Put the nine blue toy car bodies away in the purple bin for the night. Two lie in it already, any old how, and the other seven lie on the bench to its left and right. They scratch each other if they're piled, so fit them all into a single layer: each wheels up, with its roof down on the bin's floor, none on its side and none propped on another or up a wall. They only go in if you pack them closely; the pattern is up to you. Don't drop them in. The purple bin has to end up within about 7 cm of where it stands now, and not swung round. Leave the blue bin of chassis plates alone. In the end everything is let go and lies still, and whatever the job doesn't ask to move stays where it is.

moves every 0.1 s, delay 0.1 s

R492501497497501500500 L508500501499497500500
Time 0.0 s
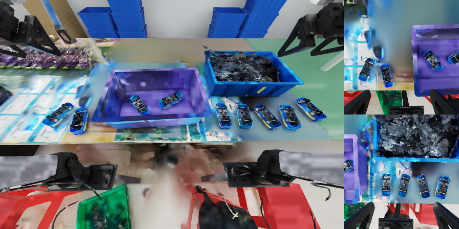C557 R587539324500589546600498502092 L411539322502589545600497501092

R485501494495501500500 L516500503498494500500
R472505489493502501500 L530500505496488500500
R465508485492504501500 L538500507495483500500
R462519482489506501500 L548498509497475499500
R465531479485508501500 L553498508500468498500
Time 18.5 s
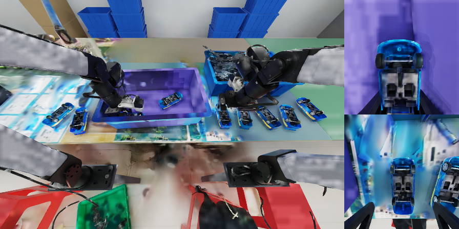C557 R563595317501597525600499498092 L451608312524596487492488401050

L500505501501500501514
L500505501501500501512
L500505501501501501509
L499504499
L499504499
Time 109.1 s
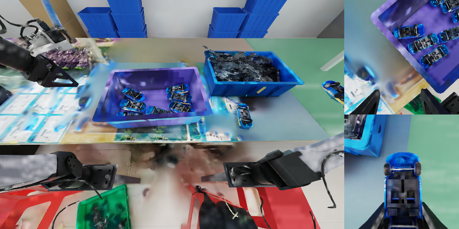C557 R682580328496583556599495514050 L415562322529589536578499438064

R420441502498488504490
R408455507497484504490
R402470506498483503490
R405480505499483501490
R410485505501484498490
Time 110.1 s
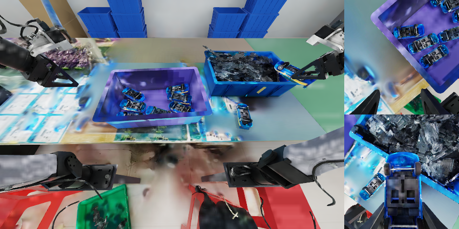C557 R615564336468584544583503556050 L415562322529589536578499438064

R425489509504489495490
R427490510504490495490
R428492510503491495490
R429492511504492495490
R430492512504492495490
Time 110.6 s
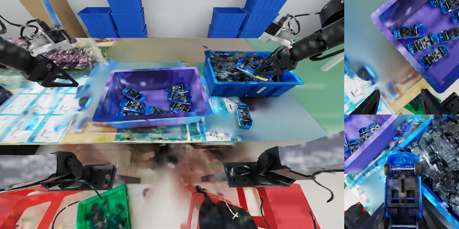C557 R578563340458584535566502575050 L415562322529589536578499438064

R430491513505493495490
R431490514505493496490
R431490517506493496490
R431490523506494497490
R429490527507493497490
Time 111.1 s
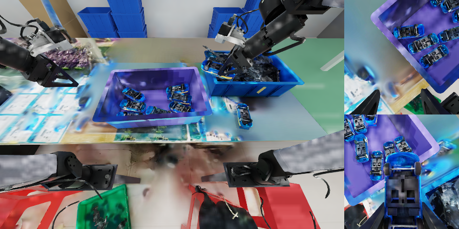C557 R544564341452585524546501589050 L415562322529589536578499438064

R428489528508493498490
R427488527508493498490
R426487527508493499490
R426487526508492499490
R429494524507492499490
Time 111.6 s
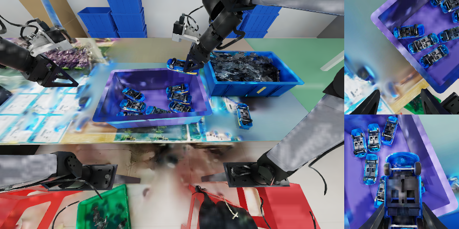C557 R510564347448584516527498596050 L415562322529589536578499438064

R433502520505492498490
R443516518503493497490
R451527518503495497490
R466537517502497497490
R475542517503498497490
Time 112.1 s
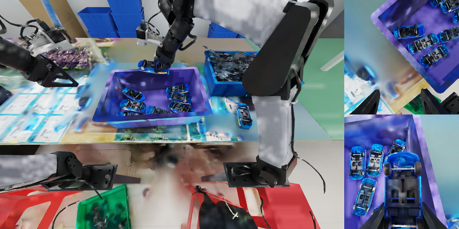C557 R481572353446584509511496599050 L415562322529589536578499438064

R483539519505499499490
R485535522508500501490
R490528521509500502490
R493525519508500501490
R494515517508501501490
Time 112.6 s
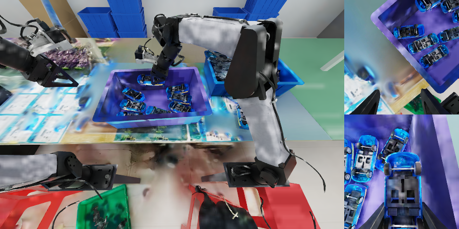C557 R476589355448585505508499600050 L415562322529589536578499438064

R496506515507501501490
R497500513507501501490
R498498512506501501490
R499499511506501500490
R500499510505501500490
